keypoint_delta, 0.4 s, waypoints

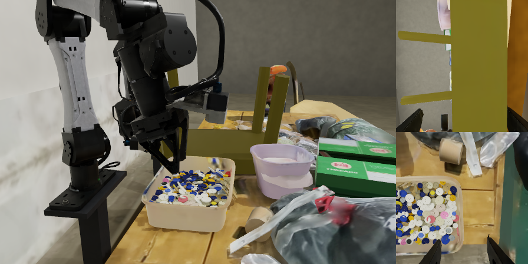R -35 189 497, 32 95 -5, -18 1 -98, 50. L -78 299 951, 89 10 -45, -10 99 2, 91. Camera 668, 0 27 96, 100 0 0

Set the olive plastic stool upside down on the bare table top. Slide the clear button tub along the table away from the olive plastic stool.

R500500500501500504499500496 L498529504491517500503509494
